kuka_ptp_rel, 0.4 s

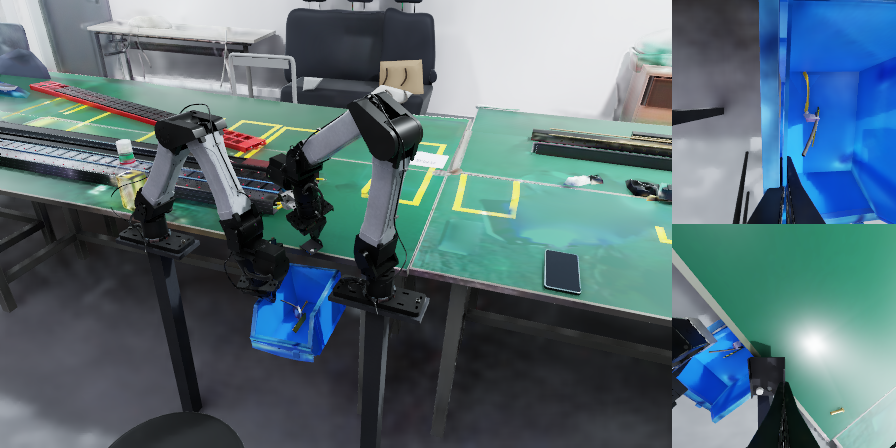R joints 72 82 45 -46 17 8, 121 -96 44, 31 2 -95, 85 -46 27, 2. L joints -100 123 58 -22 -21 -104, 4 -29 -93, 35 -10 -93, 5 -99 13, 3. Camera -840 -568 689, 80 34 -50, 39 -92 0

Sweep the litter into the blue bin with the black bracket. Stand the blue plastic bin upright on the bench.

R: PTP_REL {A1 -0.95, A2 -1.80, A3 2.55, A4 -3.95, A5 -0.03, A6 -1.24}
R: GRIP(0.0)
L: GRIP(0.0)
